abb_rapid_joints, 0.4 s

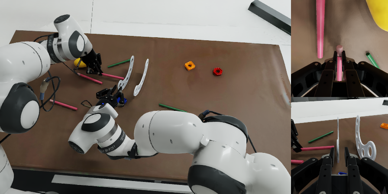R joints 51 41 17 -90 -89 100 128, 507 146 103, 91 -27 -30, -28 -96 0, 24. L joints -12 27 1 -101 -21 126 -76, 639 262 32, -5 -27 -96, 98 -19 0, 11. Camera 14 -5 929, 48 2 -87, 6 -100 1
T_ROB_R: MoveAbsJ [51.4,40.9,16.8,-90.0,-89.2,100.4,128.0], vmax, fine, tool0;
T_ROB_R: g_MoveTo 23.9;
T_ROB_L: MoveAbsJ [-12.3,27.3,0.9,-101.3,-20.5,126.1,-75.6], vmax, fine, tool0;
T_ROB_L: g_MoveTo 10.9;

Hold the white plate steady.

T_ROB_R: MoveAbsJ [50.9,41.6,16.7,-89.8,-89.6,102.0,128.2], vmax, fine, tool0;
T_ROB_R: g_MoveTo 24.7;
T_ROB_L: g_MoveTo 0.2;
